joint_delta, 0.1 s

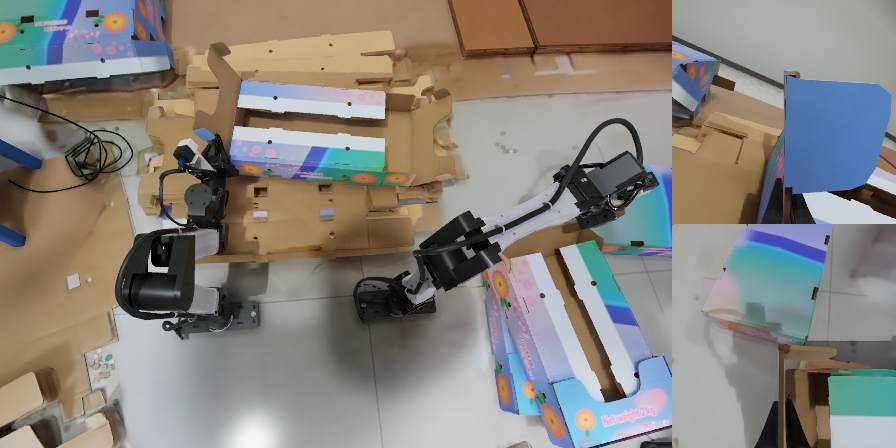R joints -69 91 88 -44 9 10, 133 -648 264, 10 -69 -72, -99 -14 0, 3. L joints -7 84 19 74 -2 -24, 388 192 232, 98 -7 16, -13 -90 41, 3. Camera -151 -29 1017, 36 -6 -93, -8 -100 3

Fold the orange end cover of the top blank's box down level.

R454493489510424502497 L500500500500500500497
